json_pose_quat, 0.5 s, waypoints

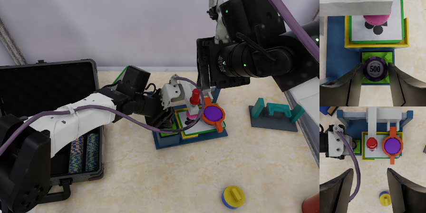R 372 -127 347, 70 17 -69, 21 -98 -2, 51. L 413 -40 117, 18 -80 -58, -98 -21 -1, 38. Camera 8 5 719, 61 -2 -79, -1 -100 2
{"right": {"position": [0.372, -0.127, 0.347], "rotation": [0.051, -0.915, -0.092, -0.389], "gripper": 0.051}, "left": {"position": [0.413, -0.040, 0.117], "rotation": [0.284, 0.689, -0.561, 0.361], "gripper": 0.038}}

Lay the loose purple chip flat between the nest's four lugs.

{"right": {"rotation": [0.049, -0.916, -0.093, -0.388], "gripper": 0.050}, "left": {"position": [0.410, -0.041, 0.106], "rotation": [0.283, 0.691, -0.559, 0.361], "gripper": 0.000}}
